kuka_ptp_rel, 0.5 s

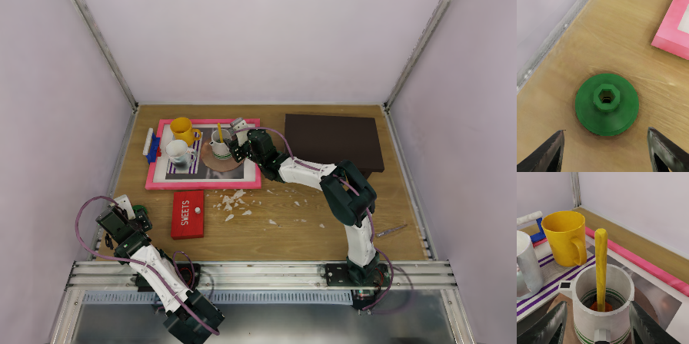R joints 45 116 77 21 0 0, 426 112 172, 68 67 -30, 70 -71 0, 35. L joints 47 26 16 -35 12 12, 166 430 80, 63 37 -68, 50 -87 -1, 49. Camera -173 16 950, 51 0 -86, 0 -100 0

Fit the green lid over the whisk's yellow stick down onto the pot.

R: PTP_REL {A1 -0.01, A2 0.01, A3 -0.10, A4 0.43, A5 -0.04, A6 -0.04}
R: GRIP(35.6)
L: PTP_REL {A1 -3.12, A2 8.03, A3 -2.94, A4 12.33, A5 -2.78, A6 -3.23}
L: GRIP(49.3)
